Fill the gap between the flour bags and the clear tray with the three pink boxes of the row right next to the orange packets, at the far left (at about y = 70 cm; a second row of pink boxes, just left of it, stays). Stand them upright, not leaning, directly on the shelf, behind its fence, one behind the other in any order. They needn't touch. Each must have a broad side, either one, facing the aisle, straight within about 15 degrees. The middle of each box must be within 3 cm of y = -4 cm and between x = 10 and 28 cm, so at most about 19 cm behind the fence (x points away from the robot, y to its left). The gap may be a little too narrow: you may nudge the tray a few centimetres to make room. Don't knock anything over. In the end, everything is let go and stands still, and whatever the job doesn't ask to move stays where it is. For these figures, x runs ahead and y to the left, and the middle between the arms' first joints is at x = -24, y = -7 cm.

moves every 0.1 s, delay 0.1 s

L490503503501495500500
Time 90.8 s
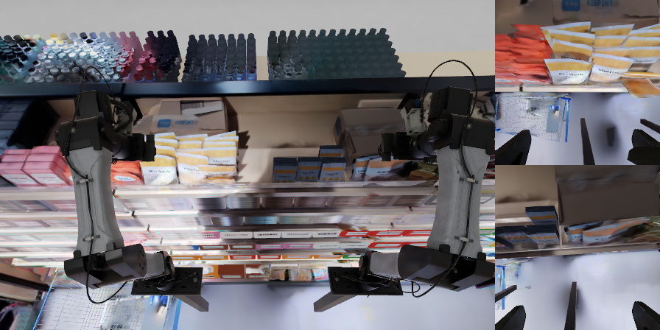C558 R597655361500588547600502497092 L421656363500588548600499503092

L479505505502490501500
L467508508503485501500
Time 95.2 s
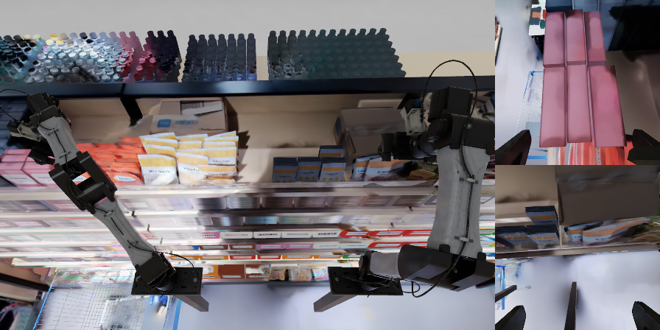C558 R597655361500588547600502497092 L322690386431573500503502600092

L491494496501497503500
L491493496501497503500
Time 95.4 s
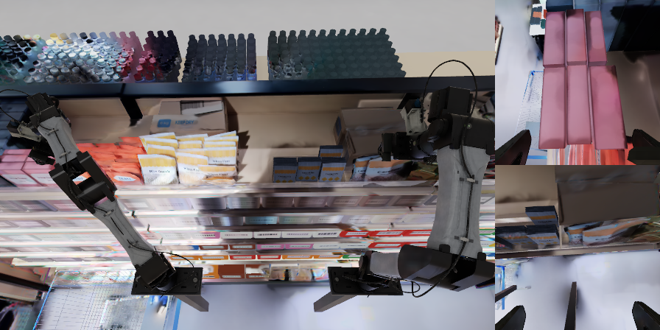C558 R597655361500588547600502497092 L322691386431573500502502600092

L491494496501497503500
L493495497500498503500
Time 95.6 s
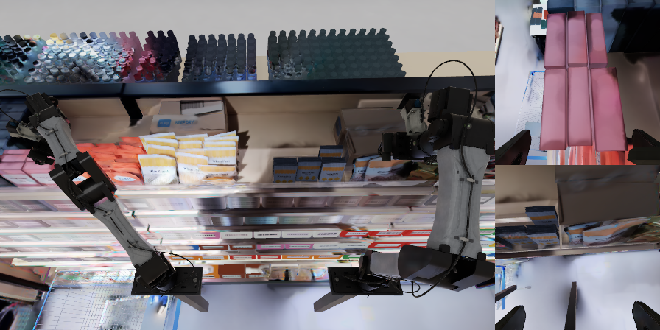C558 R597655361500588547600502497092 L321690385431572500501501600092

L496498499
L498499501
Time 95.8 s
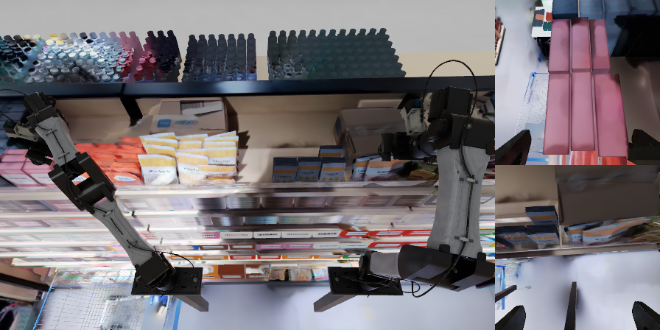C558 R597655361500588547600502497092 L320689385430571499500502600092

hold
hold
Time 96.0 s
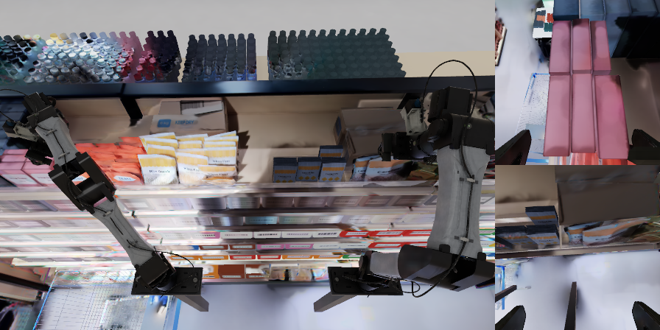C558 R597655361500588547600502497092 L319689385429571498499502600092

hold
hold
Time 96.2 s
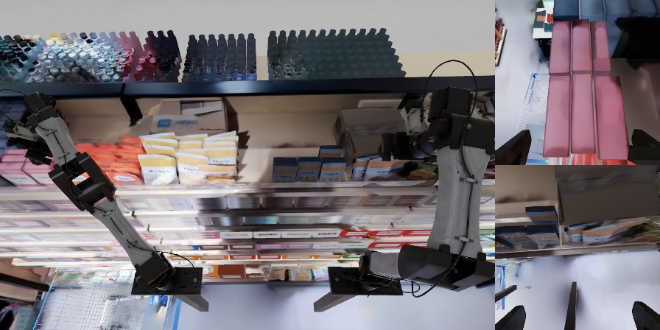C558 R597655361500588547600502497092 L319689385429571498499502600092

hold
L493499499
L485499498
L483508496
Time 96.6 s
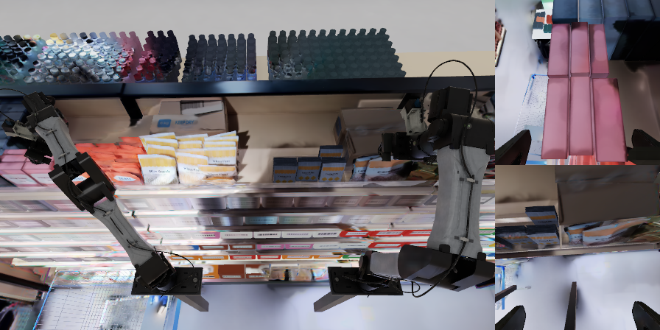C558 R597655361500588547600502497092 L318688385428570499499500600092

L486519495
L494526498498501497500
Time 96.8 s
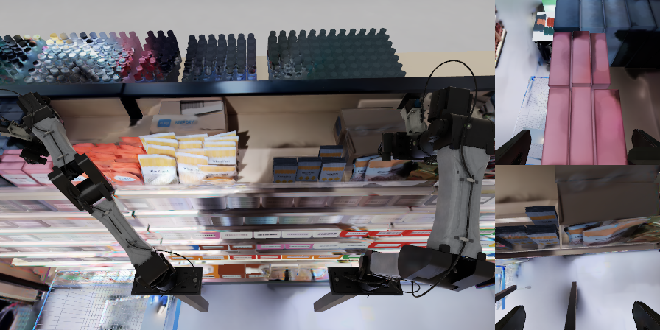C558 R597655361500588547600502497092 L314688385427569499498500600092

L501531499498502496500
L505535499497502495500
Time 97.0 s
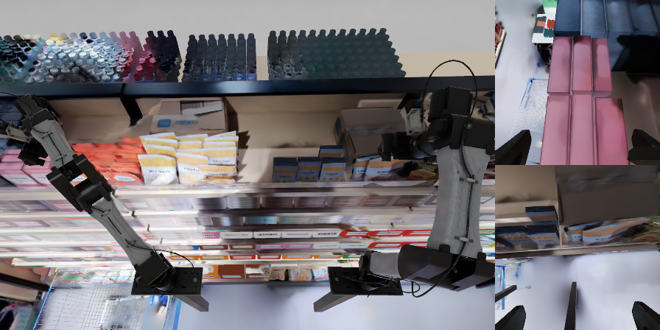C558 R597655361500588547600502497092 L312690385426568499497498600092

L506533498497502495500
L506522499498502496500
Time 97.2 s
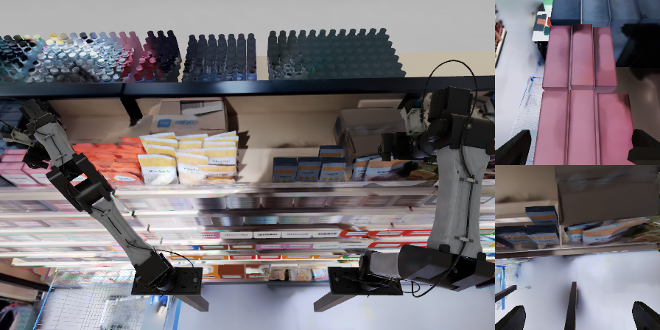C558 R597655361500588547600502497092 L312695385427568498497500600092

L506519500498502496500
L506518500498502497500
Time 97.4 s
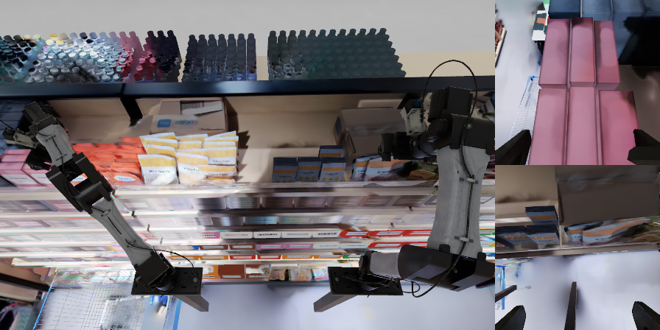C558 R597655361500588547600502497092 L312697385427569498497500600092

L506519501498502497500
L507520499497502496500
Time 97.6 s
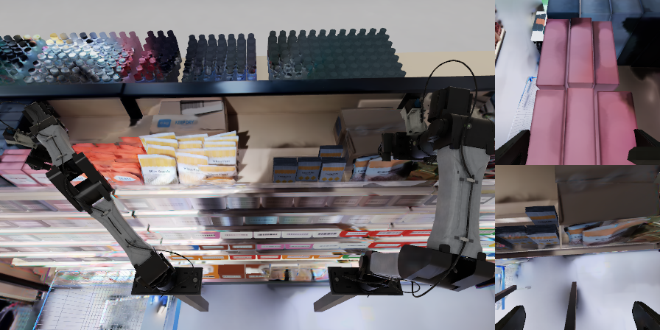C558 R597655361500588547600502497092 L312698385427568498497499600092

L507518500498502496500
L507520501498502496500
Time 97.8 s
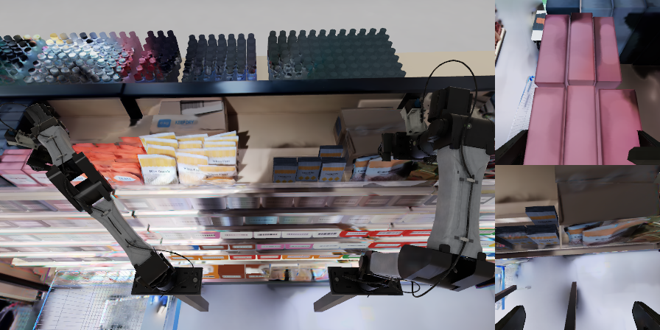C558 R597655361500588547600502497092 L312699385427568498497499600092

L508519500498502496500
L508517500498502496500
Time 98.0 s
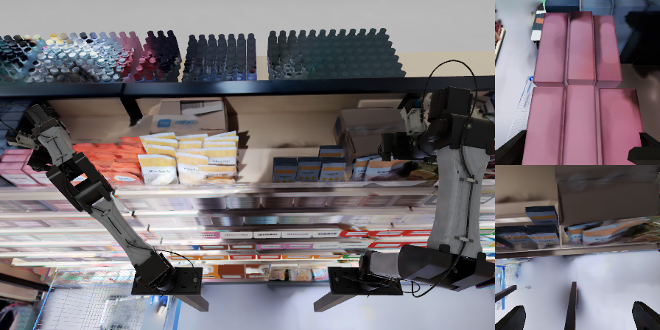C558 R597655361500588547600502497092 L312700385427568499497499600092

L508516500497502496500
L507513500498502496500
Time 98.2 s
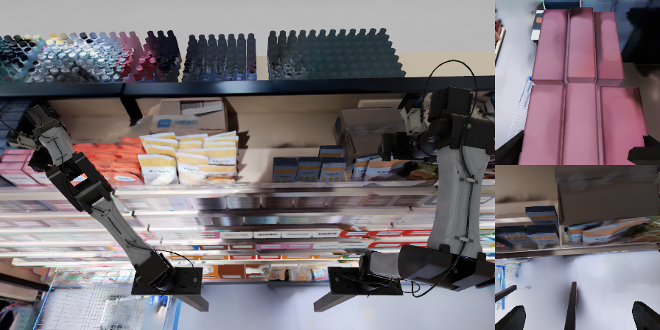C558 R597655361500588547600502497092 L312701385427568498497499600092

L507513500498502496500
L507513500498502496500
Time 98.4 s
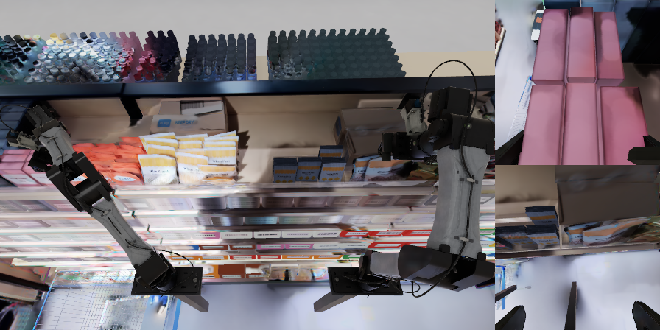C558 R597655361500588547600502497092 L312701385427568498497500600092

L506511500498502497500
L504508500499502497500
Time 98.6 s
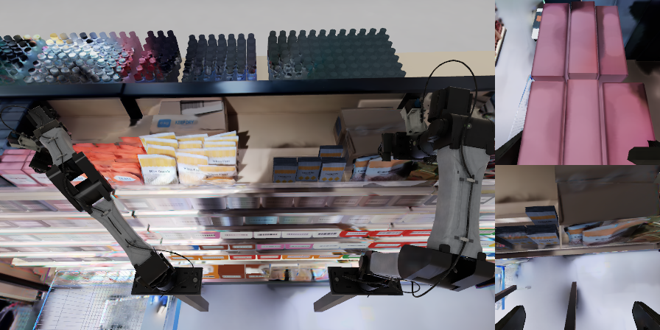C558 R597655361500588547600502497092 L313703385428569498497501600092

L503504501
hold
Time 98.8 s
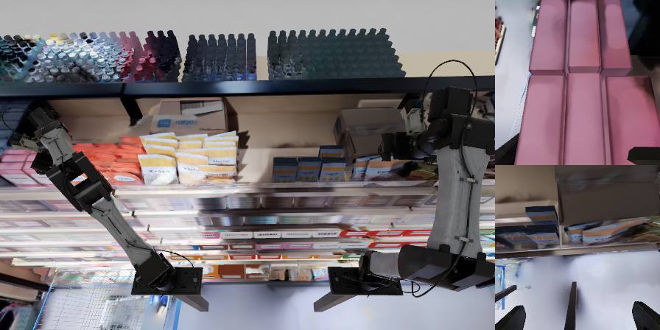C558 R597655361500588547600502497092 L313704385429570498498501600092

hold
hold
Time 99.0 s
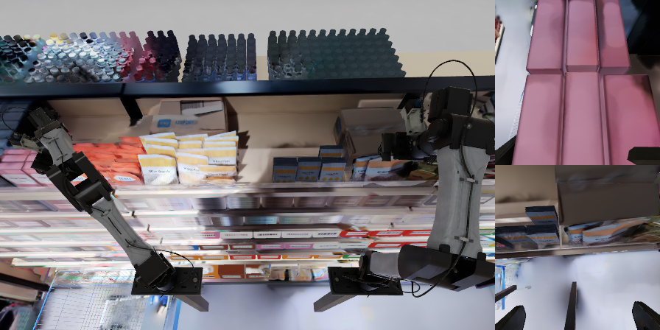C558 R597655361500588547600502497092 L313704385429571498498501600092

hold
L500499499500500500495
L500499499500500500495
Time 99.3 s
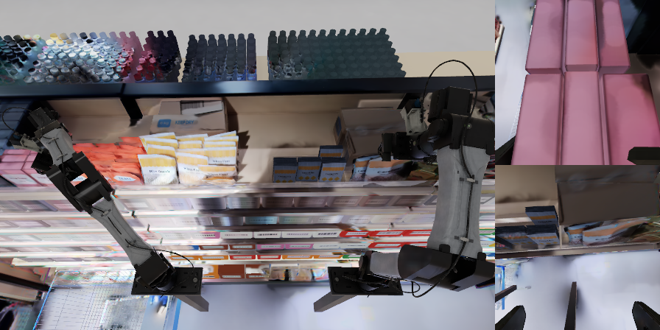C558 R597655361500588547600502497092 L313704385429571498499501600091

L500499499500500500490
L500498500500500501490
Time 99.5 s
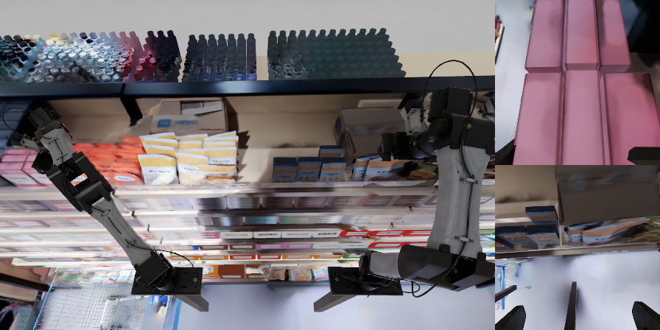C558 R597655361500588547600502497092 L313705385430571498499501600086

L500498500500500501490
L500498499500500501490
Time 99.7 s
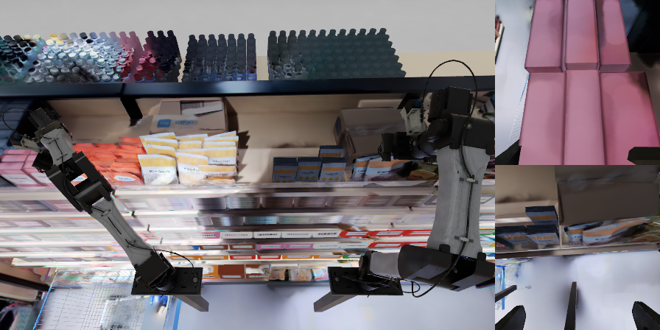C558 R597655361500588547600502497092 L313705385430571498499501600079

L500498499500500501490
L500498499500500500492
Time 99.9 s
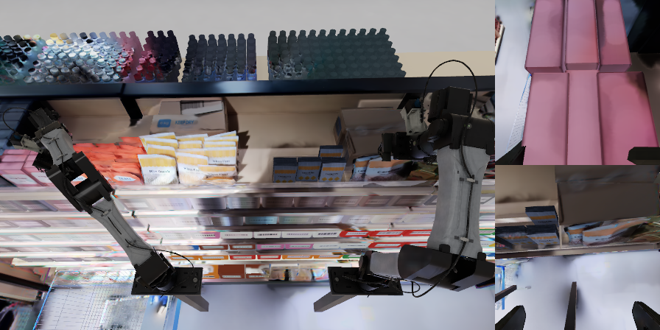C558 R597655361500588547600502497092 L313705385429571498499501600073

L500498500500500500495
L500498500
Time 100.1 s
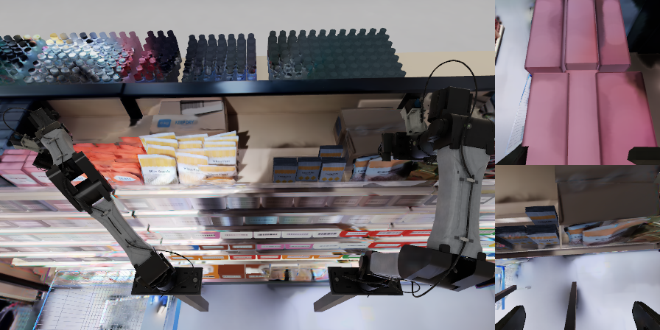C558 R597655361500588547600502497092 L313705385429571498499501600071

hold
L500498500
L500498500500500500506
L500498500
L500487500
L500476500
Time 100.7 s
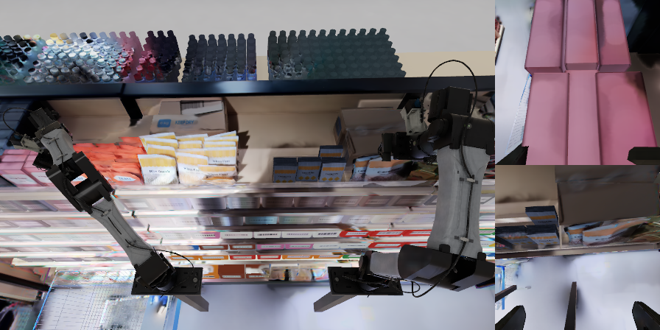C558 R597655361500588547600502497092 L314705385430571498499502600071

L498457502
L493440506504499505500
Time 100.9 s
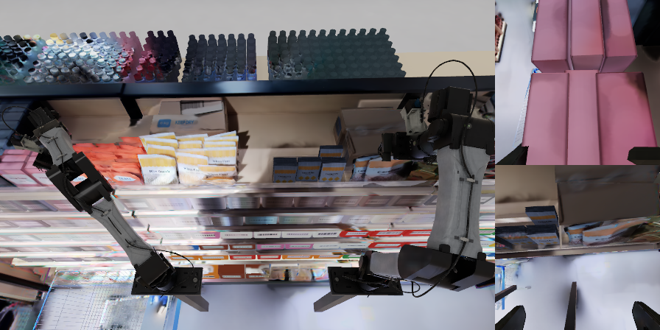C558 R597655361500588547600502497092 L316704383433574496500506600071

L489424500506499508500
L488415490507498510500
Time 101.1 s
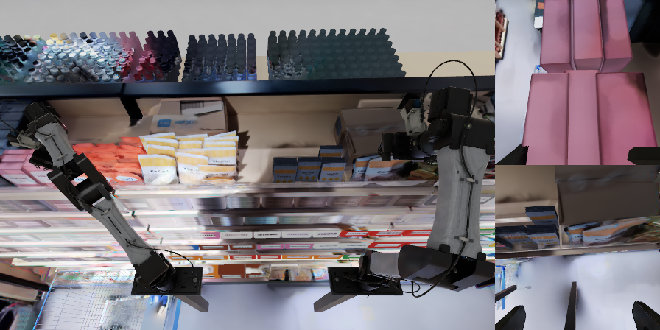C558 R597655361500588547600502497092 L316698383435576495501507600071

L489429478507499510500
L488447468506498509500
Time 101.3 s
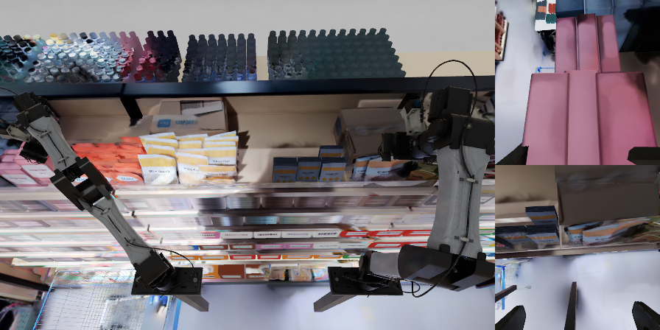C558 R597655361500588547600502497092 L316687382434575497501505600071

L493460456503498506500
L496457463503498507500
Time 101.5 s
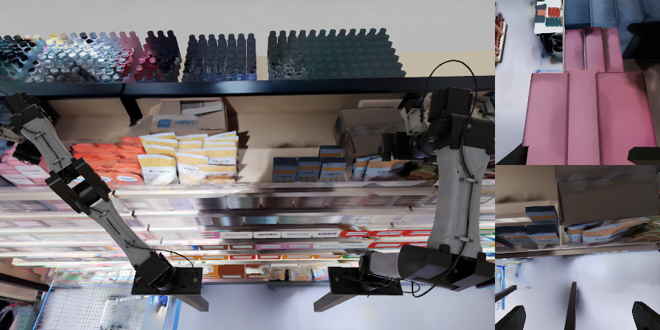C558 R597655361500588547600502497092 L315687377435576496501505600071

L496446466506499509500
L498441465507500510500
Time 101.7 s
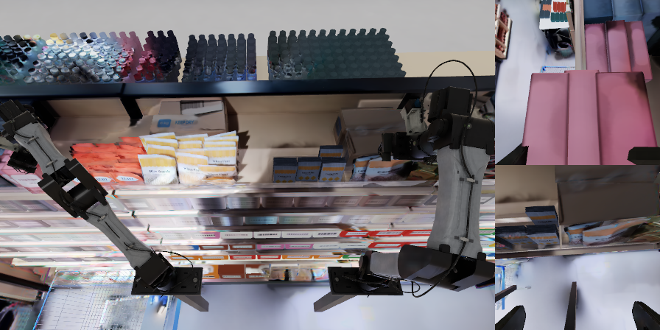C558 R597655361500588547600502497092 L314687371436577494500507600071

L499441460506500510500
L497446466505499510500
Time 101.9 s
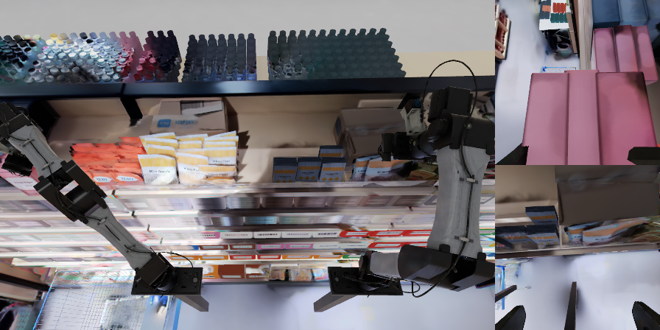C558 R597655361500588547600502497092 L315683366436577496501506600071

L502448467505501510500
L509451468505505509500
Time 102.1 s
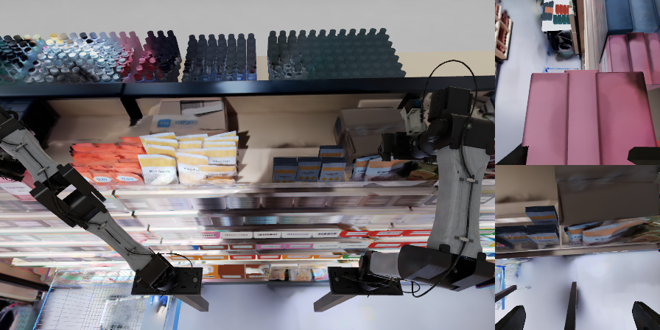C558 R597655361500588547600502497092 L314679360435576496500505600071

L514451466505507508500
L522449475506512509500
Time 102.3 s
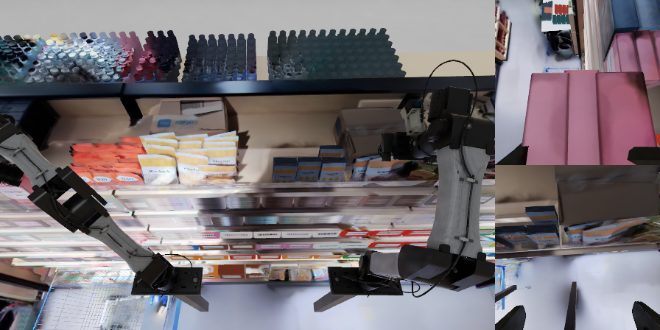C558 R597655361500588547600502497092 L317678355436577498503505600071

L530450485506516510500
L532456495505517509500
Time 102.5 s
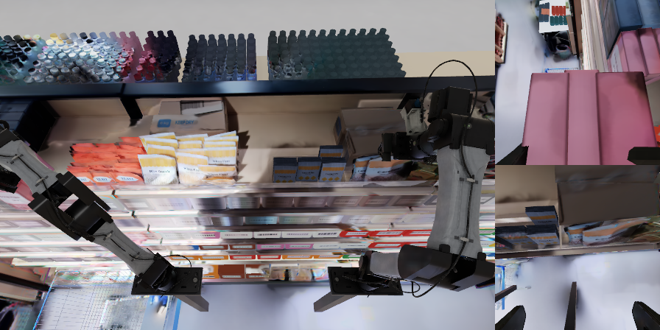C558 R597655361500588547600502497092 L320675350435576502508504600071

L535461501505519508500
L536466504505521508500
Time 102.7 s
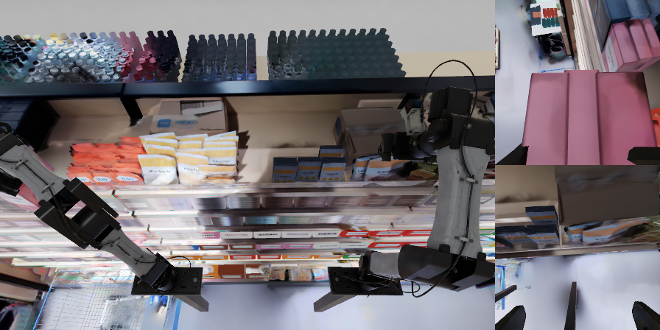C558 R597655361500588547600502497092 L326672348435576509517503599071

L531470504505518507500
L532469507506520507500
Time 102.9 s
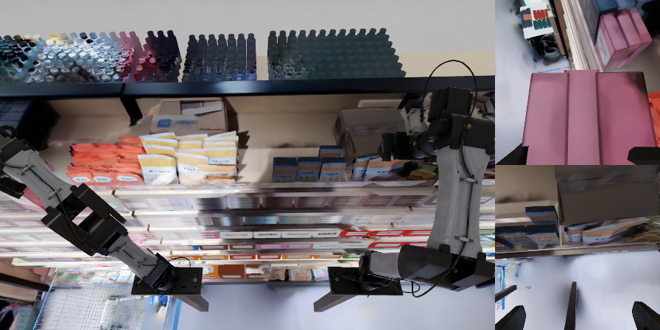C558 R597655361500588547600502497092 L333671347437576515526503597071

L535470509506522508500
L529472509506519508500
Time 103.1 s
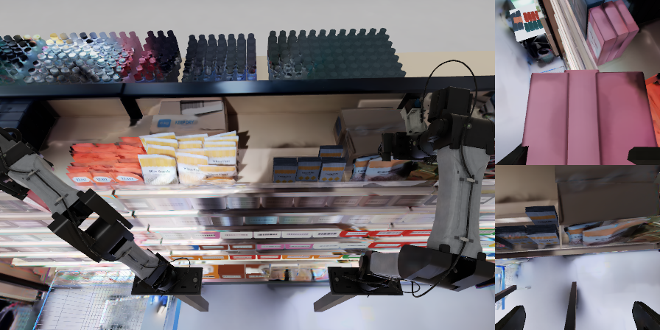C558 R597655361500588547600502497092 L338670347439577521534502594071

L531471511507520508500
L535473513507522507500
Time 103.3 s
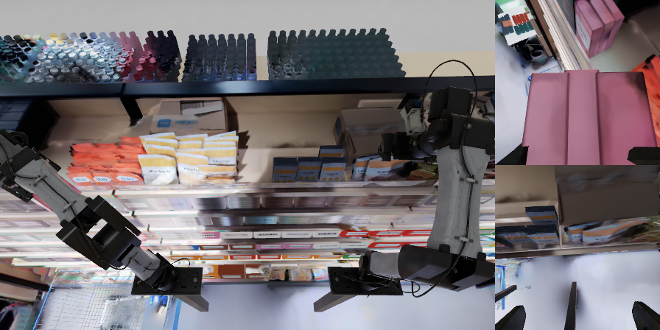C558 R597655361500588547600502497092 L343670347441576527543501590071

L531475512506519507500
L534474514507521507500
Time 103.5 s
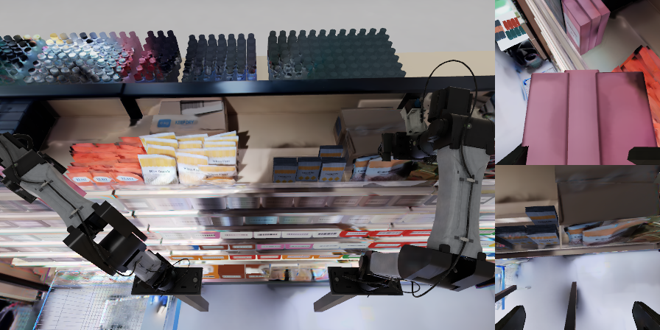C558 R597655361500588547600502497092 L349669348444576533551501586071

L538476513506523506500
L532478512506520506500
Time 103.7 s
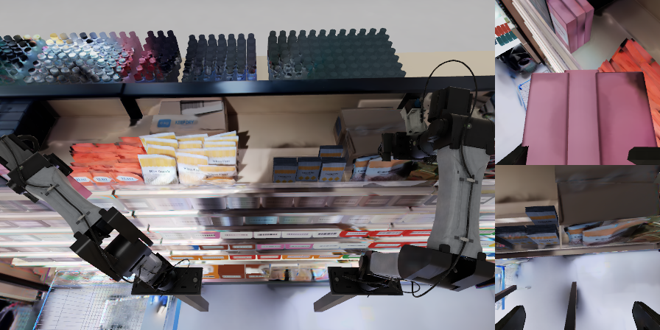C558 R597655361500588547600502497092 L354669349447576538559500581071

L535477513507522506500
L539478514507524506500
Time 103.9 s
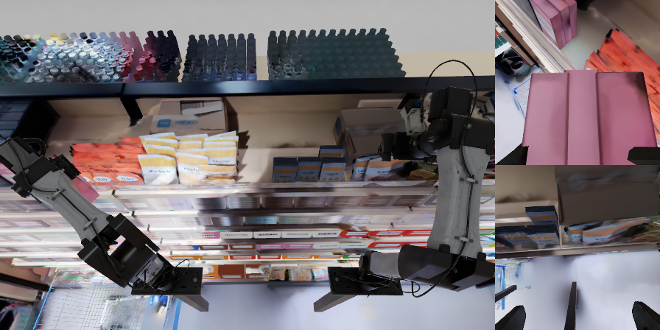C558 R597655361500588547600502497092 L360668349451576543566500575071

L534479512507520505500
L537478514507522505500
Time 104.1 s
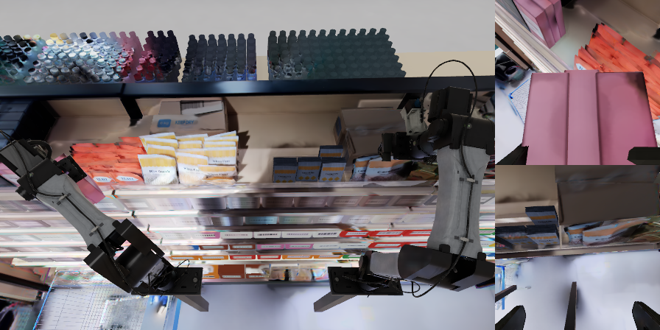C558 R597655361500588547600502497092 L366668350456576548573499568071

L539478514507524505500
L535480512507521505500
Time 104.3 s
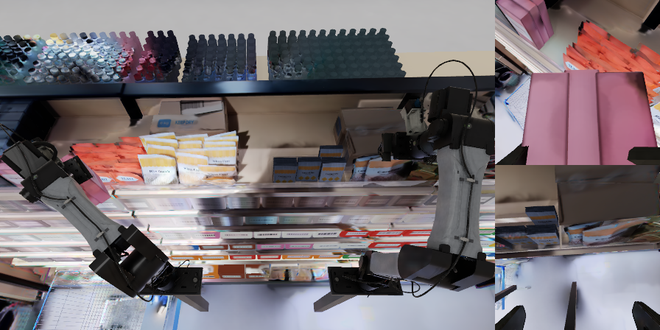C558 R597655361500588547600502497092 L371668350461576552579499561071

L537479513508522505500
L541480513508524504500
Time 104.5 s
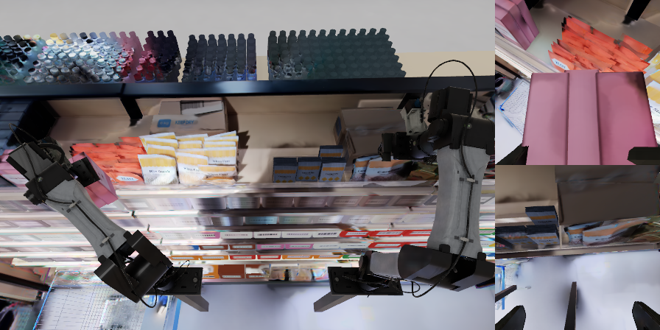C558 R597655361500588547600502497092 L377667351466575556585499553071

L536482512508521504500
L538481513509522504500
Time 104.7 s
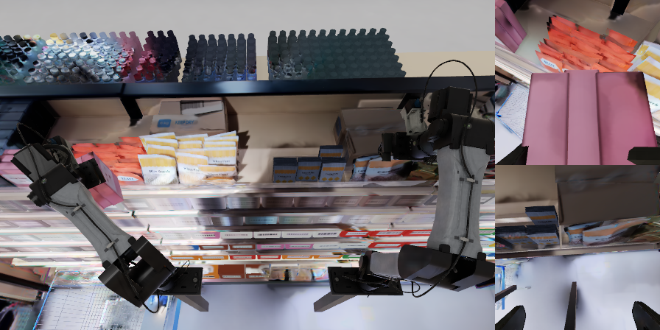C558 R597655361500588547600502497092 L383667351472576559589498545071

L541481513508524504500
L537482512508521503500
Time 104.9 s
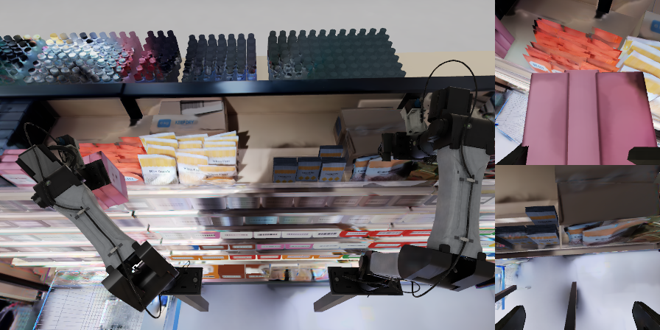C558 R597655361500588547600502497092 L388667352477575562593498536071

L538482513509522503500
L542482512508524502500
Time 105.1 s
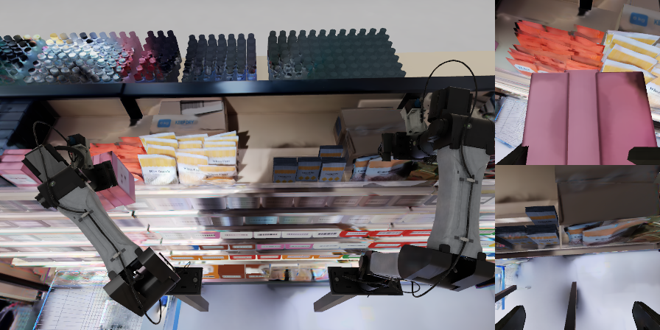C558 R597655361500588547600502497092 L394667352484575564596498527071

L538484511508521502500
L539482512509522502500
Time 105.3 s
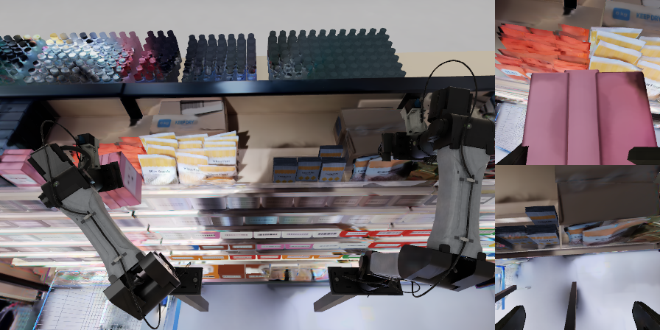C558 R597655361500588547600502497092 L400667353491575565599497517071

L543482511509523502500
L538483510509520501500
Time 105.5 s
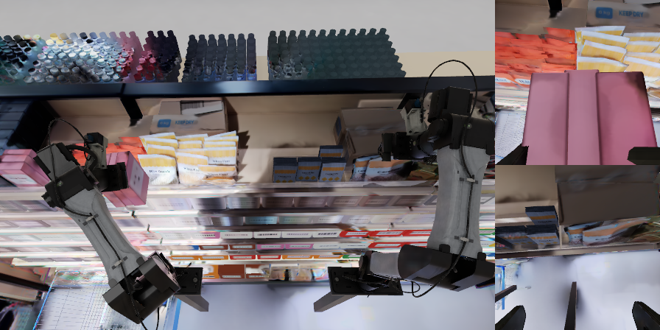C558 R597655361500588547600502497092 L405666354497575566600498507071

L540483511509521500500
L543484511508523500500
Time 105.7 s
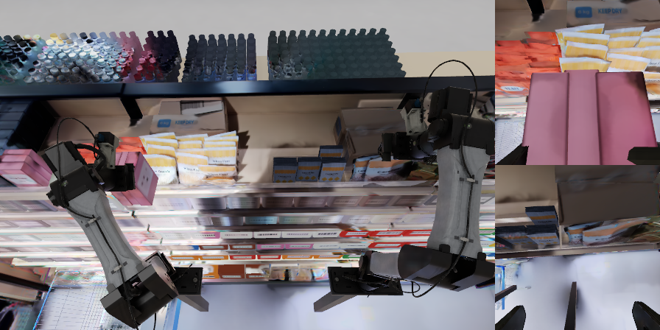C558 R597655361500588547600502497092 L411666354503574567600498497071

L539485510508520499500
L541483511509521499500
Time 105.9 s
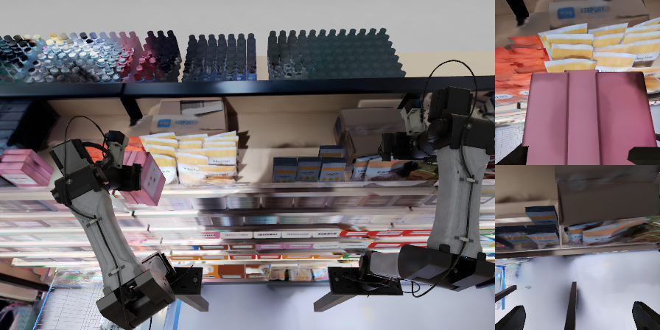C558 R597655361500588547600502497092 L417666355510575566599498487071

L544483511509522499500
L540484510508520499500
